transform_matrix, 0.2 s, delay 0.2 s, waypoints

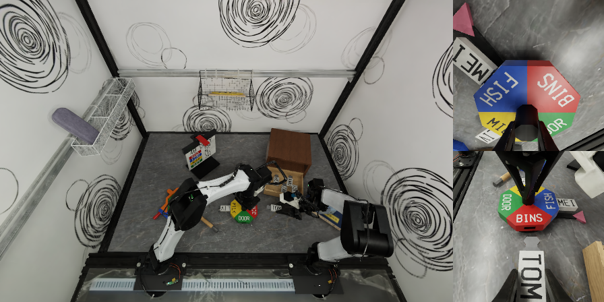R 212 -188 75, 9 85 -51, 99 -10 2, 27. L 226 -38 74, 0 -1 -100, -74 -67 1, 26. Camera -137 52 894, 64 -1 -77, 0 -100 1
right matrix: 0.032 0.995 0.095 0.212 0.510 -0.098 0.855 -0.188 0.860 0.021 -0.511 0.075; gripper: 0.027
left matrix: 0.674 -0.739 -0.003 0.226 -0.739 -0.674 -0.014 -0.038 0.009 0.012 -1.000 0.074; gripper: 0.026

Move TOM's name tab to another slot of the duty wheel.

right matrix: 0.047 0.995 0.087 0.210 0.502 -0.099 0.859 -0.182 0.863 0.003 -0.505 0.057; gripper: 0.019
left matrix: 0.645 -0.764 -0.003 0.225 -0.764 -0.645 -0.005 -0.035 0.002 0.006 -1.000 0.072; gripper: 0.019
